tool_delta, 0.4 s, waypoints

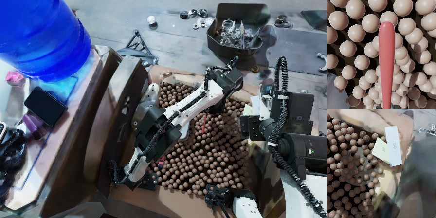R 259 531 128, 24 87 43, 97 -26 -2, 94. L 123 698 224, 0 100 0, 96 0 -28, 10. Camera 776, -9 94 32, 100 10 0

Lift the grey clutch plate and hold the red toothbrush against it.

R492488521475507484500 L524444416495517522490
